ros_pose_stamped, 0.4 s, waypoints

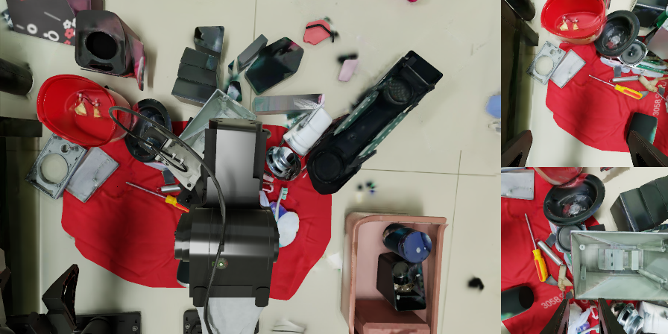R 431 -128 229, 20 26 -94, 80 -59 1, 28. L 281 101 296, 46 0 -89, 0 -100 0, 92. Camera 464 -167 693, -7 -9 -99, 1 -100 9
right_pose: {position: {x: 0.4310, y: -0.1280, z: 0.2294}, orientation: {x: -0.880, y: -0.444, z: -0.152, w: 0.072}}
right_gripper: {position: 0.0284}
left_pose: {position: {x: 0.2807, y: 0.1012, z: 0.2963}, orientation: {x: -0.972, y: -0.001, z: -0.237, w: 0.002}}
left_gripper: {position: 0.0918}

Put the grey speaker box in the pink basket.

right_pose: {position: {x: 0.4269, y: -0.1202, z: 0.2197}, orientation: {x: -0.876, y: -0.455, z: -0.136, w: 0.086}}
left_pose: {position: {x: 0.2806, y: 0.1012, z: 0.2966}, orientation: {x: -0.971, y: -0.001, z: -0.238, w: 0.001}}
left_gripper: {position: 0.0922}
